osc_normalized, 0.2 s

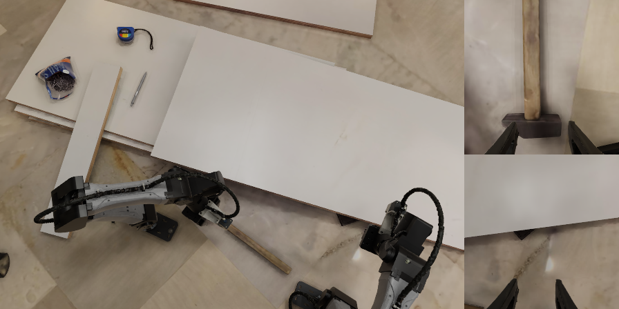R 223 -328 164, 37 1 -93, 1 -100 -1, 40. L 91 121 70, -10 -37 -92, -98 19 3, 52. Camera -19 -7 1100, 30 14 -95, 42 -91 0

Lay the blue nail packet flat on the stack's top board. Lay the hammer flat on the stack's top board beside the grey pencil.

[0.000, -0.003, -0.001, 0.010, 0.003, -0.002, 0.14, 0.002, -0.001, 0.005, -0.004, -0.006, 0.008, -0.11]
